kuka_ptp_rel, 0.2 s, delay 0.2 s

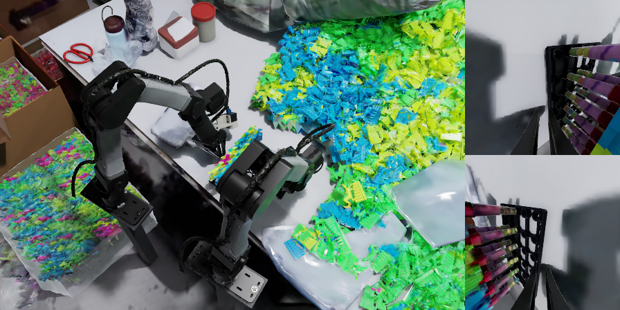R joints -9 99 47 -37 -39 -9, 275 -125 17, 11 62 -78, 5 -78 -62, 15. L joints -17 103 55 -33 30 -13, 283 13 17, -2 -52 -86, -11 -85 51, 15. Camera -223 -355 1032, 44 28 -85, 54 -84 0

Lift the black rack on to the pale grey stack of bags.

R: PTP_REL {A1 1.96, A2 -0.62, A3 -0.81, A4 1.82, A5 -0.82, A6 2.45}
R: GRIP(15.4)
L: PTP_REL {A1 -1.69, A2 0.22, A3 0.79, A4 1.51, A5 1.08, A6 -1.69}
L: GRIP(15.4)
